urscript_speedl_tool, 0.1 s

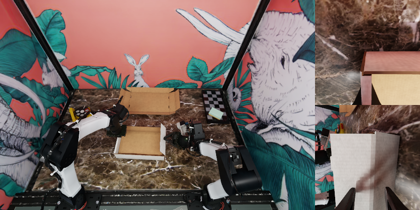R 60 798 411, -80 51 31, 54 84 0, 43. L -218 837 461, -1 99 17, 100 2 -5, 8. Camera 870, 0 77 64, 100 0 0

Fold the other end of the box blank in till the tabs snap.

speedl(in_tool([-0.002, -0.006, 0.011, 0.00, 0.00, 0.00]), a=5) # right
rq_move(142) # right
speedl(in_tool([0.000, 0.000, 0.000, 0.00, 0.00, 0.00]), a=5) # left
rq_move(255) # left
